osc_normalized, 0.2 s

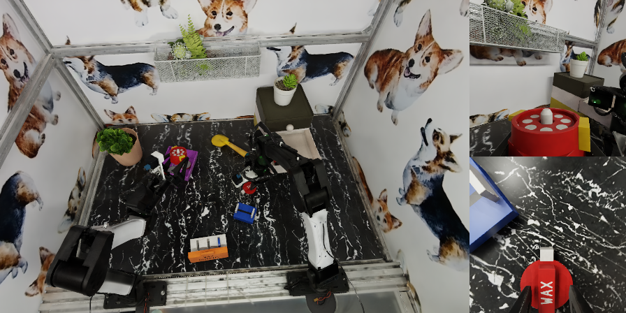R 370 -110 39, -18 34 -92, 86 51 2, 36. L 379 140 247, 81 -56 19, -58 -80 11, 56. Camera -110 -26 954, 56 -3 -83, -6 -100 -1

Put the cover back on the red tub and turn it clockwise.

[0.003, 0.002, 0.000, 0.003, 0.003, -0.006, 0.95, 0.000, 0.000, 0.000, 0.000, 0.000, 0.000, 0.09]
